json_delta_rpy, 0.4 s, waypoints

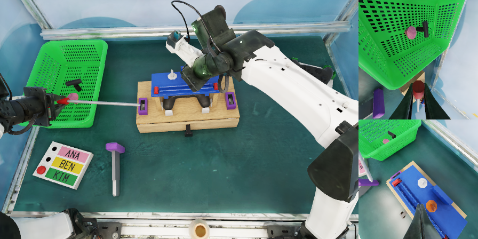R 408 19 202, 37 50 -78, 80 -61 -1, 0. L 350 387 167, 67 -23 -71, 72 -6 69, 19. Camera 2 6 708, 47 5 -88, 2 -100 -5

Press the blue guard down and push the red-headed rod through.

{"right": {"position": {"x": 4.6, "y": 0.4, "z": -10.3}, "rotation": {"roll": -0.7, "pitch": -0.1, "yaw": -0.9}}, "left": {"position": {"x": 17.8, "y": 12.4, "z": 0.0}, "rotation": {"roll": -0.8, "pitch": -6.3, "yaw": 7.9}, "grip": 0.07}}
